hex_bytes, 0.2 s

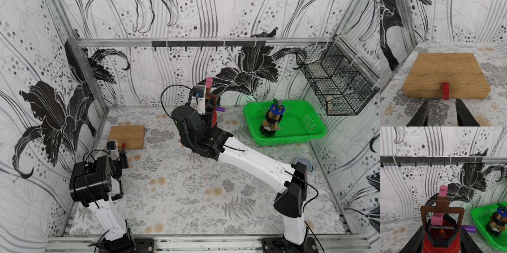R 39 525 536, 22 10 97, 97 0 -22, 46. L -336 842 537, -7 25 96, 100 2 7, 32. Camera 919, 0 78 63, 100 0 0

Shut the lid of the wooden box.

8008008008008008007DF8108037EF800800800A71
